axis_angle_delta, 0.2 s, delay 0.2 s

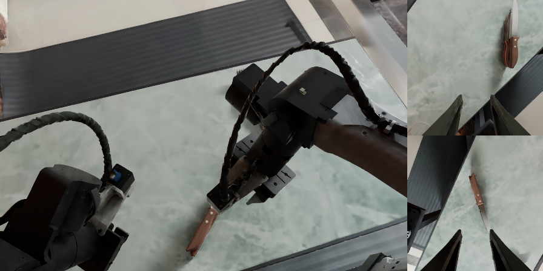R 228 -134 162, -13 35 -93, 91 42 4, 48. L 223 100 169, 25 -26 -93, -74 -67 -1, 48. Camera 91 -22 701, 43 -13 -89, -29 -96 0

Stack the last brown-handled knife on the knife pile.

right position: 0.5 -5.8 2.7; rotation: 0.04 0.11 -0.99 13.3; gripper: 4.8
left position: 0.0 0.0 0.0; gripper: 4.8
